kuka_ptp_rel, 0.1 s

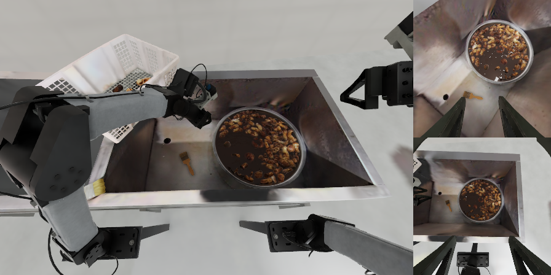R joints -13 76 99 -84 -6 -13, 271 -347 330, 50 -2 -87, 1 -100 3, 90. L joints -32 121 85 -21 15 13, 415 -10 62, 30 -50 -81, -77 -63 10, 55. Camera 59 -2 564, 47 -3 -88, -3 -100 1

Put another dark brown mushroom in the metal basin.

L: PTP_REL {A1 2.29, A2 -1.57, A3 2.55, A4 -3.60, A5 -0.09, A6 1.80}
L: GRIP(56.0)
